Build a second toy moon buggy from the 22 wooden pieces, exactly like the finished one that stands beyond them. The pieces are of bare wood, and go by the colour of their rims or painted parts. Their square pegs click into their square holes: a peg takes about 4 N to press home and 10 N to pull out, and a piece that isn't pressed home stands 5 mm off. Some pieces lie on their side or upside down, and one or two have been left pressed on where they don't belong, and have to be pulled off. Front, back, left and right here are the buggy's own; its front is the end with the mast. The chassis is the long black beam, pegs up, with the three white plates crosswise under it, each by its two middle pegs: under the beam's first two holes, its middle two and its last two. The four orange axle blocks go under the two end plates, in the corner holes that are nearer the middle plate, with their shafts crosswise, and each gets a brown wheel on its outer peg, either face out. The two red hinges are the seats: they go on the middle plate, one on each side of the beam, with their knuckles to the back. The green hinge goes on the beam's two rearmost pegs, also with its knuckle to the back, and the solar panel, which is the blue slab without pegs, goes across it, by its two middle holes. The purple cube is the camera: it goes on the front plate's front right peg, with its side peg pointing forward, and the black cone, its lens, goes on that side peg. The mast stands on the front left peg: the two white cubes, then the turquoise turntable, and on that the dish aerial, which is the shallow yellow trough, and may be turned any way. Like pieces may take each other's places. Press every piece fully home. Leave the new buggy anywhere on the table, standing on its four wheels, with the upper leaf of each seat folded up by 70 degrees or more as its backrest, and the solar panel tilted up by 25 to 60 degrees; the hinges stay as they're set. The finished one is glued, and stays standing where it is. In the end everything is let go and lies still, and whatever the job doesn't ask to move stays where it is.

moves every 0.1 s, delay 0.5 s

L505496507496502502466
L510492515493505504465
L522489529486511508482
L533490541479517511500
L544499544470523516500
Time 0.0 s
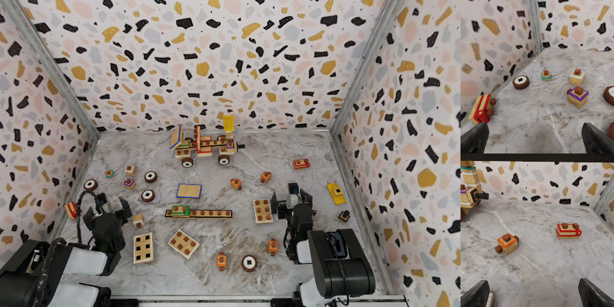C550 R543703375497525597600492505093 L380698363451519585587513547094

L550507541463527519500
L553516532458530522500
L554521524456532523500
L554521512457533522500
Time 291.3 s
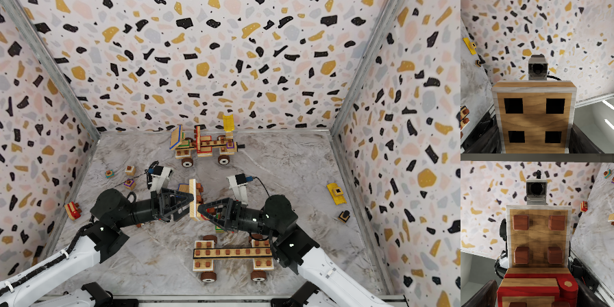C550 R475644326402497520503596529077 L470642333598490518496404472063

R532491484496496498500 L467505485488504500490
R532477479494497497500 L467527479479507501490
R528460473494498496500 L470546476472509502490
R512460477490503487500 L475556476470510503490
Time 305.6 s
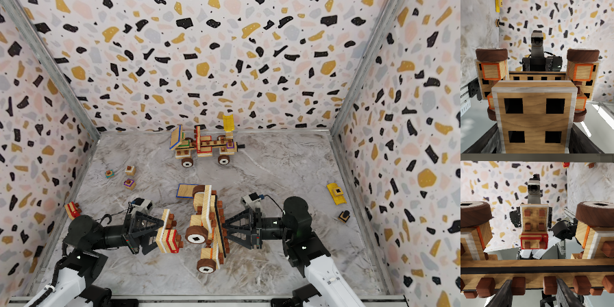C550 R488660321400505501505599486045 L449661321600497509495401516063

L527491510502493499490
L527486512504493498490
L527481511505494496490
L525478511507494495490
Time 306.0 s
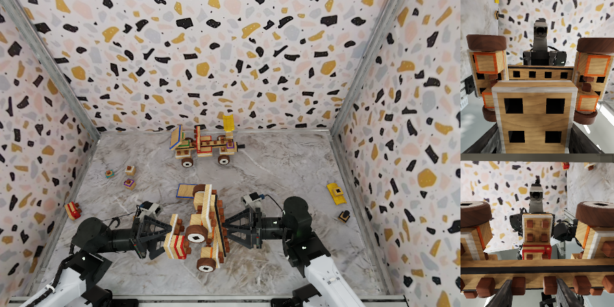C550 R488660321400505502505599486045 L456662317600497506496401517063

L524475510507494494490
L521476509507495494490
L518475509507496494490
L513475508507496493490
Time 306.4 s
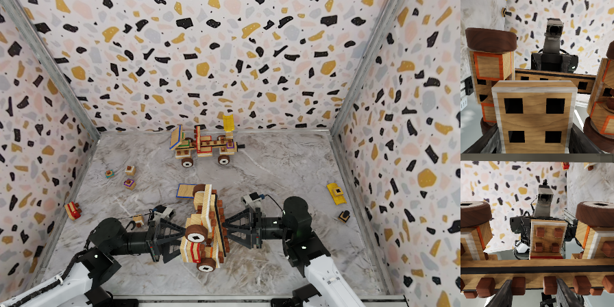C550 R488660321400505502505599486045 L466666317600502507501403522063

L510475507507497493490
L507475505507498493490
L505475505507498493490
L503475504507499493490
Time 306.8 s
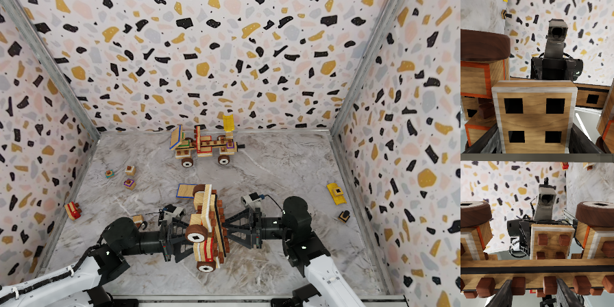C550 R488660321400505502505599486045 L473666318600503509501402522063

L503476503507499493490
L503477502506499494490
L503477502506499494490
L502480502505500494490
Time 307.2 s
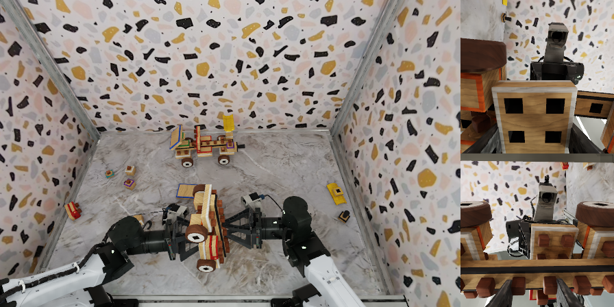C550 R488660321400505502505599486045 L474666319599503511501402521063

L501486501504500496490
L500494501
hold
hold
